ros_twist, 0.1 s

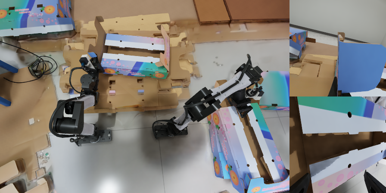R 46 -543 230, -52 -28 -81, -84 -2 55, 89. L 406 178 245, 98 -11 15, -14 -96 25, 3. Camera -151 -29 1017, 36 -6 -93, -8 -100 3

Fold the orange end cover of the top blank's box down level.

right_twist: {linear: {x: 0.027, y: 0.017, z: 0.045}, angular: {x: 0.00, y: 0.00, z: 0.00}}
right_gripper: {position: 0.089}
left_twist: {linear: {x: 0.000, y: 0.000, z: 0.000}, angular: {x: 0.00, y: 0.00, z: 0.00}}
left_gripper: {position: 0.000}
